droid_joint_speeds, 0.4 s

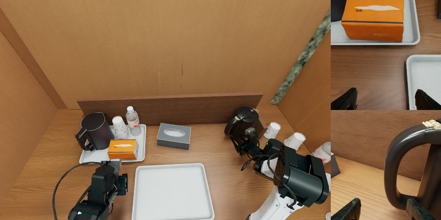R joints -29 111 39 51 -56 -16, 418 -331 116, 87 45 -20, 45 -89 -2, 42. L joints -10 33 28 -40 -8 -7, 217 233 153, 71 1 -70, 1 -100 0, 54. Camera -43 31 820, 69 0 -73, -2 -100 -2

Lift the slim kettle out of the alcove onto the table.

[0.00, 0.00, 0.01, 0.00, 0.00, 0.00, 0.53, 0.00, 0.00, 0.00, 0.00, 0.00, 0.00, 0.38]
